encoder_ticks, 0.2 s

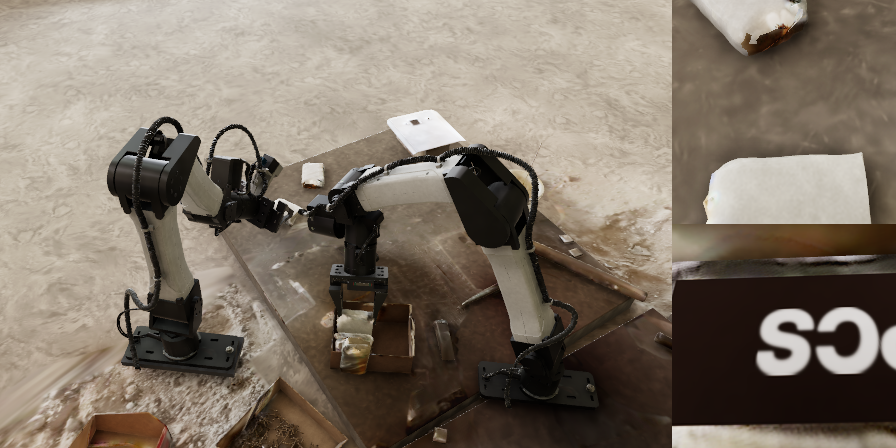R joints 65 118 87 -75 -26 59, 70 3 65, -50 -3 -86, 4 -100 1, 56. L joints -6 93 28 28 19 15, 371 221 47, 71 -42 -56, -51 -86 -1, 90. Camera -579 -34 919, 72 9 -69, 12 -99 0
2785,3386,3037,1193,1750,2719,56,1974,3111,2370,2371,2270,2216,90

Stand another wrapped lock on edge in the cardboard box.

2804,3387,2994,1233,1726,2725,30,1981,3230,2328,2659,2319,2179,90
